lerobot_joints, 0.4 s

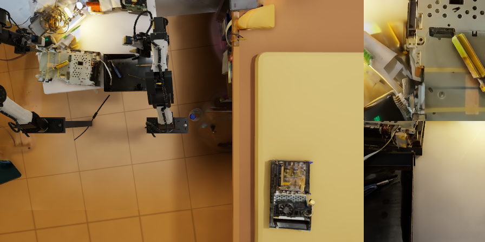R joints 4 111 75 -45 -56 -83, 364 -149 101, 4 83 -56, 100 -1 4, 31. L joints 5 112 96 -80 29 99, 355 259 136, -4 -48 -88, -100 6 2, 33. Camera 24 -369 1300, 0 -1 -100, 0 -100 1
{"right_j1.pos": 3.5, "right_j2.pos": 110.9, "right_j3.pos": 74.7, "right_j4.pos": -45.0, "right_j5.pos": -55.5, "right_j6.pos": -82.5, "right_grip.pos": 33, "left_j1.pos": 4.6, "left_j2.pos": 111.8, "left_j3.pos": 96.4, "left_j4.pos": -80.1, "left_j5.pos": 28.6, "left_j6.pos": 99.2, "left_grip.pos": 36}

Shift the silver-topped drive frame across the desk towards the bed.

{"right_j1.pos": 3.9, "right_j2.pos": 111.8, "right_j3.pos": 76.1, "right_j4.pos": -49.3, "right_j5.pos": -57.5, "right_j6.pos": -83.4, "right_grip.pos": 32, "left_j1.pos": 4.3, "left_j2.pos": 113.9, "left_j3.pos": 97.6, "left_j4.pos": -79.5, "left_j5.pos": 27.2, "left_j6.pos": 99.8, "left_grip.pos": 35}
